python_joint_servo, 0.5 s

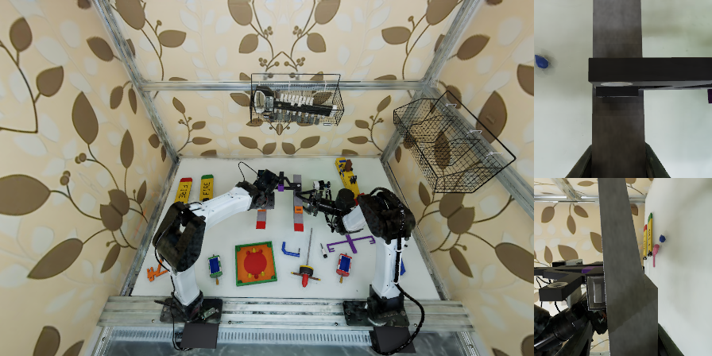R joints 12 122 44 76 -58 88, 391 -72 121, 34 94 -1, -1 -1 -100, 47. L joints -37 104 77 -36 -15 -32, 378 73 118, 51 -5 -86, -4 -100 4, 34. Camera -124 31 871, 64 3 -77, 2 -100 -2
right.servo_j([0.214, 2.131, 0.765, 1.329, -1.008, 1.538])
right.gripper.move(0.047)
left.servo_j([-0.647, 1.817, 1.337, -0.625, -0.270, -0.566])
left.gripper.move(0.034)

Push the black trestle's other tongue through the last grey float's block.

right.servo_j([0.214, 2.131, 0.765, 1.332, -1.008, 1.538])
right.gripper.move(0.072)
left.servo_j([-0.645, 1.817, 1.335, -0.620, -0.267, -0.564])
left.gripper.move(0.000)
